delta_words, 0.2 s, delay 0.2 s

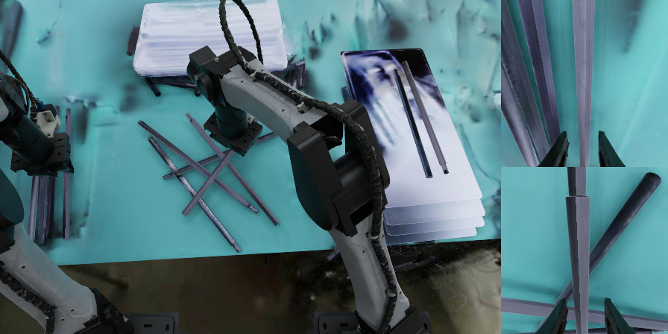R -26 670 366, 3 100 1, 84 -1 -55, 37. L -391 682 316, 2 100 -1, 98 -2 20, 31. Camera 709, 1 90 43, 100 -1 0

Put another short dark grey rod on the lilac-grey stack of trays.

R left 1 down 5 away 5 tipaway 1 tipleft 1 open 1 L left 3 up 50 tipaway 1 tipleft 1 open 7
